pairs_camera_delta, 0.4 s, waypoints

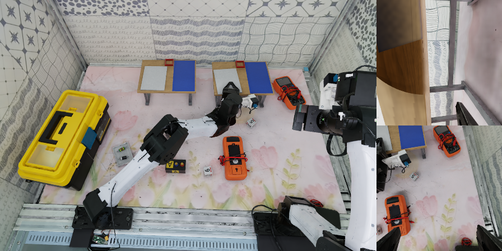R 352 -15 652, 12 -4 99, 98 14 -12, 92. L 183 -161 1008, 15 -76 63, 1 64 77, 44. Camera 863, -2 -53 -85

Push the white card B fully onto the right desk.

R: position x=+0 y=-1 z=+0 rotation rx=+0.5 ry=+0.1 rz=+0.3 grip=-1 | L: position x=+1 y=+2 z=+1 rotation rx=-1.1 ry=-1.1 rz=+1.0 grip=+4
